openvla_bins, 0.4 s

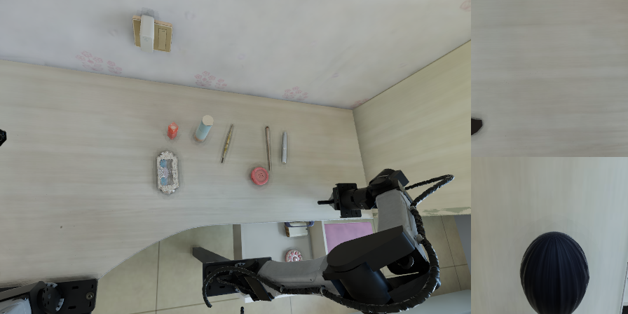R 321 149 771, -18 25 95, 3 97 -25, 13. L -378 -32 313, -28 -21 94, 95 8 30, 93. Camera 705, 32 -27 -91

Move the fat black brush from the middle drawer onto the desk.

145 65 165 129 128 125 0 128 128 128 128 128 128 255
